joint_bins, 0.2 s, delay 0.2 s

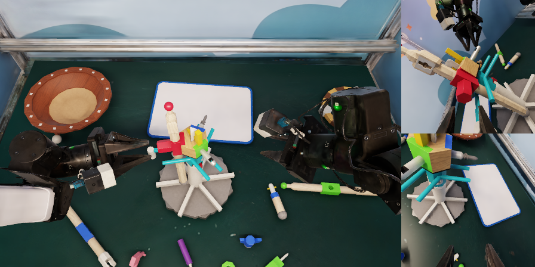R joints 19 67 56 -33 -23 -45, 297 -136 209, 49 58 -65, 87 -40 30, 35. L joints -5 96 28 79 77 42, 292 117 199, 14 -99 5, -59 -12 -80, 30. Camera 4 10 703, 54 -1 -84, -1 -100 1

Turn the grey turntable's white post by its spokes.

120 159 138 117 107 95 94 128 128 128 128 128 128 76
